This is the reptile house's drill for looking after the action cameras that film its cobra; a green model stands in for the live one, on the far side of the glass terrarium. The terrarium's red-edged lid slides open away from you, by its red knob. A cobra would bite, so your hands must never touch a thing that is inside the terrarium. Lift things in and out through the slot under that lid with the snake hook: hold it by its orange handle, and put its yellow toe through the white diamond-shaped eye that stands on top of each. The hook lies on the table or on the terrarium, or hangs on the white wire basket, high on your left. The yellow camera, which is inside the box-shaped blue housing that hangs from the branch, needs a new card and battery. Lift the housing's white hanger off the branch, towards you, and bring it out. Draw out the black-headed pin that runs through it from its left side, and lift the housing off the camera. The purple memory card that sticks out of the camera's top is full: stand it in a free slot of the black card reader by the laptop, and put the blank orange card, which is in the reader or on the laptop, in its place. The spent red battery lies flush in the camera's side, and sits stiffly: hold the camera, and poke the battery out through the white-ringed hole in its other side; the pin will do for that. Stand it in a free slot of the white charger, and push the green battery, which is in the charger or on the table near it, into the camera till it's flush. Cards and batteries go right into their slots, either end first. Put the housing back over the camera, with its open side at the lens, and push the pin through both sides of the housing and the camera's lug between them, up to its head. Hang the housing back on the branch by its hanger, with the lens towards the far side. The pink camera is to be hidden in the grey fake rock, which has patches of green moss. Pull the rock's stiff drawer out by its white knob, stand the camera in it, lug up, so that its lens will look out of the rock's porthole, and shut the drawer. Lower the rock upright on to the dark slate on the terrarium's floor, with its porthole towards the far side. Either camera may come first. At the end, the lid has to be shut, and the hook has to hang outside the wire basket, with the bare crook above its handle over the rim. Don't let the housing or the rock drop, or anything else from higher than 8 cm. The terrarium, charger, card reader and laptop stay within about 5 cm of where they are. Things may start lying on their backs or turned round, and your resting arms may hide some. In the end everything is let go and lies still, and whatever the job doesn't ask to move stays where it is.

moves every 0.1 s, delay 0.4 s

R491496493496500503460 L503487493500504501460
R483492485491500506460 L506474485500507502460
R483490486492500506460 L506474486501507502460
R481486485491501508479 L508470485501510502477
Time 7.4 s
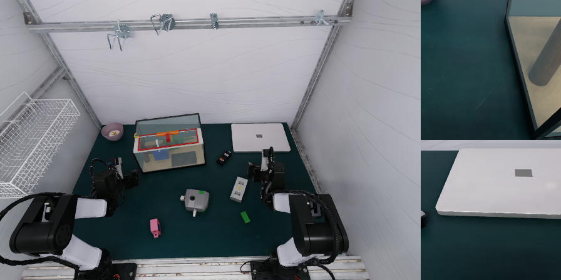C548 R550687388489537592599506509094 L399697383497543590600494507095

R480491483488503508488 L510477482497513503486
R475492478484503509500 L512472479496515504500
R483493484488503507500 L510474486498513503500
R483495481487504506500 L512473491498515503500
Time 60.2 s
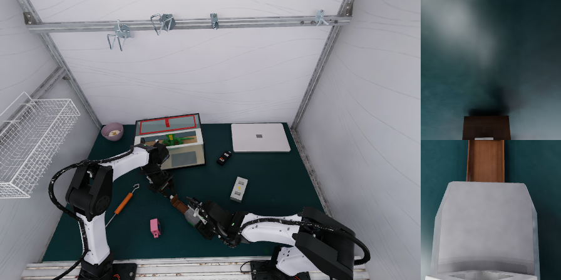C548 R483702329446575538560502580058 L453702356535590474561499579028

L492478456505514522500
L488483459508512522510
L485488460510511523510
L484492460512510522506
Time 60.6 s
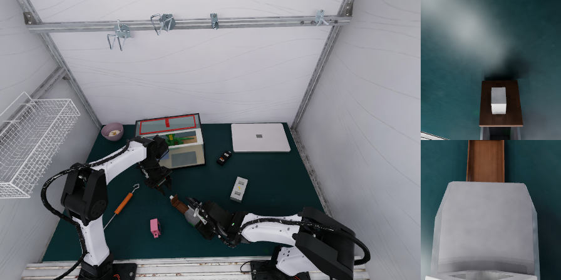C548 R484702329446575538559501581058 L451692352524594474567503574028

L485494463514510521500
L485495469515507517500
L486496475515505515500
L486498476517505513500
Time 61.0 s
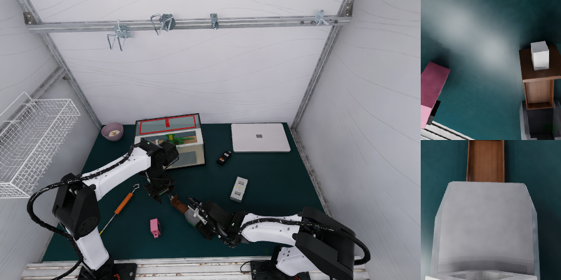C548 R484702329447575538559501581058 L451686340503598481579510561038

L488499475518507512500
L489500473521509510500
L491499475524509507500
L492501476526508505500
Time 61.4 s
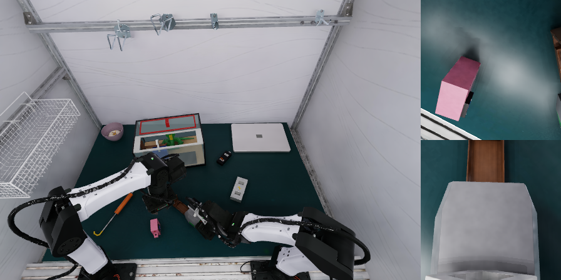C548 R484702329447575538559501581058 L449685330488599492584514553038

L493503478526508502500
L495503489520503500500
L495504493519502498500
L497505495518501497500
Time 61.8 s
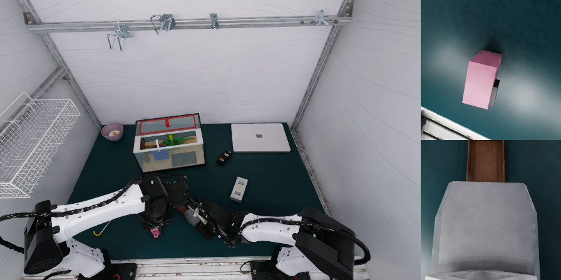C548 R484702329447575538559501581058 L447684318478597513590515540038

L497506491517503497500
L498504492515502497500
L498504496513500496500
L498504497512500496500
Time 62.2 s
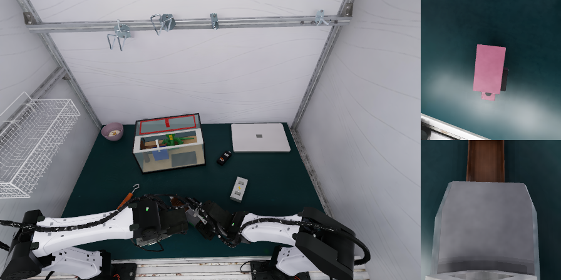C548 R484702329447575538559501581058 L446685312479593529594511534038

L497504498511500496500
L498503497511501496500
L498504497511501496500
L498503498510500496500
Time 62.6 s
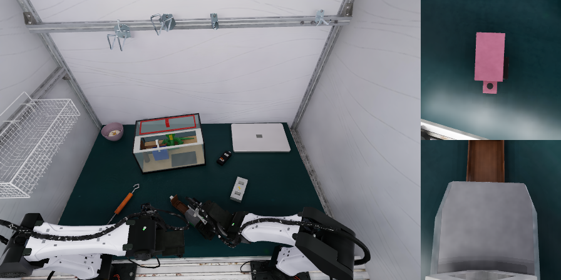C548 R484702329447575538559501581058 L446687307482590540596507528038

L497502501508499496500
L498501503506498496500
L498500504505498497500
L498501503505499498500
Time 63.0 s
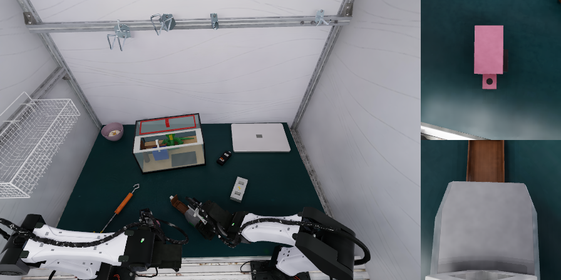C548 R484702329447575538559501581058 L446688305485587547597504524038

L497501503504499498500
L497501503504499498500
L497501503504499498500
L497501503504499498500
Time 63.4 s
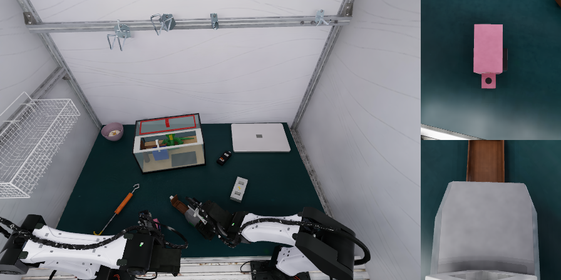C548 R484702329447575538559501581058 L446688304486586549597502525038

L497501503504499498500
L498500502504499499500
L500500501503499499500
hold
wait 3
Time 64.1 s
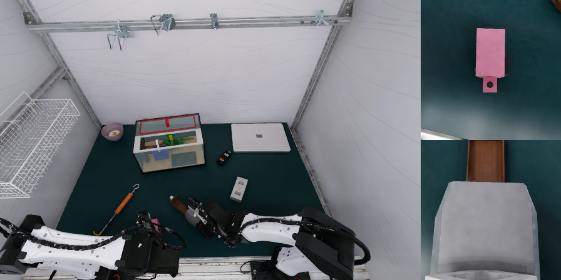C548 R484702329447575538559501581058 L445688305487585551597500525038

L498509506505501502500
L496518511509501503500
L495525516512501504500
L498526518514501503500
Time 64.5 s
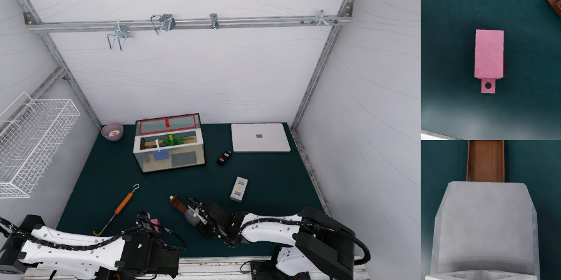C548 R484702329447575538559501581058 L445688305487584552597499526038

L503517514511501500500
L505514513510500499500
L506512512508500498500
L503512510507500500500
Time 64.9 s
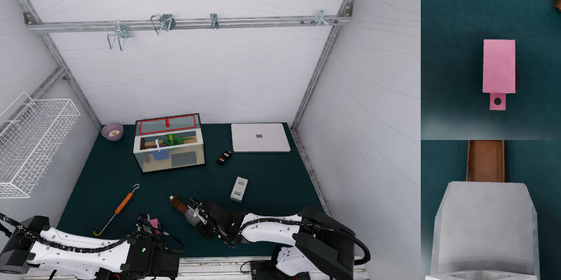C548 R484702329447575538559501581058 L442694308483579559597502525038

L502511509504500500500
L502510508
L501509508
L500507506
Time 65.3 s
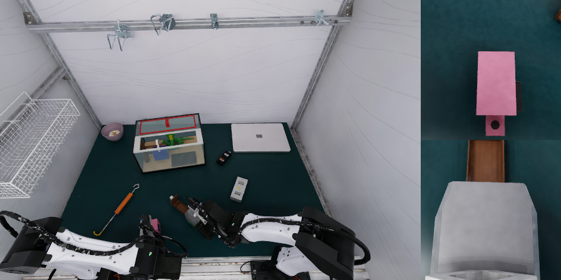C548 R484702329447575538559501581058 L442699311483573566597500524038

L501507505
L500507505
L499509506
L499509506
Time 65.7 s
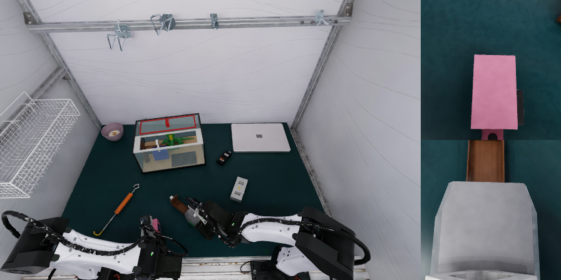C548 R484702329447575538559501581058 L442702313484572568597498525038

L499506504
L500503503
L500502502
L499501502
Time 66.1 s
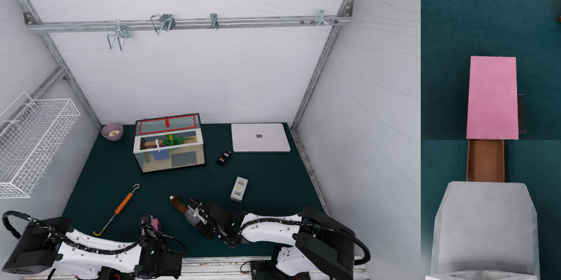C548 R484702329447575538559501581058 L442704314484572568597498525038

L499501502
L498501502
L498501502
L498501502
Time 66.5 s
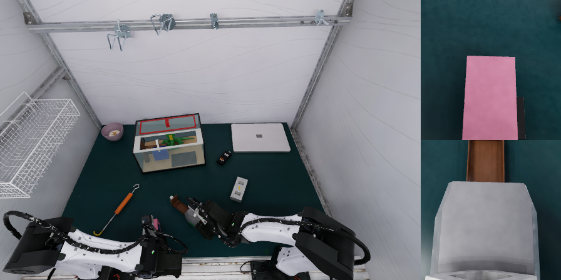C548 R484702329447575538559501581058 L443705315485572568597497525038

L498501502
L498501502
L498501502
hold
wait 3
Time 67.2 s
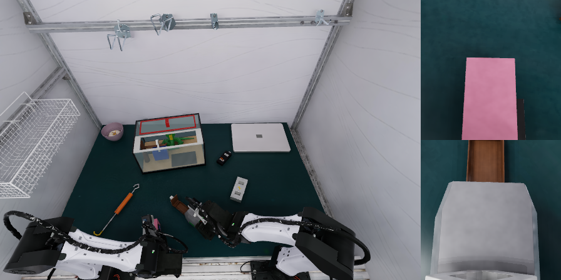C548 R484702329447575538559501581058 L442705315484572568597498525038

L500500500501500500462
L500500500501500500462
L500500500500500500484
L500500500500500500486
